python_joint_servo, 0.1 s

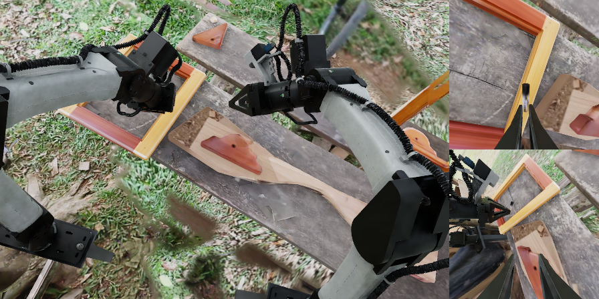R joints 26 116 98 -46 -38 -5, 384 -11 152, 4 70 -71, 65 -56 -52, 36. L joints -22 97 64 -32 -1 -31, 365 168 74, 39 -14 -91, 12 -97 20, 10. Camera -5 17 712, 43 -5 -90, 26 -95 17
right.servo_j([0.449, 2.016, 1.709, -0.810, -0.660, -0.082])
right.gripper.move(0.036)
left.servo_j([-0.379, 1.694, 1.109, -0.553, -0.022, -0.534])
left.gripper.move(0.010)

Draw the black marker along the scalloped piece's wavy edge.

right.servo_j([0.468, 2.079, 1.775, -0.786, -0.746, -0.113])
left.servo_j([-0.409, 1.596, 0.967, -0.245, 0.052, -0.164])
left.gripper.move(0.000)
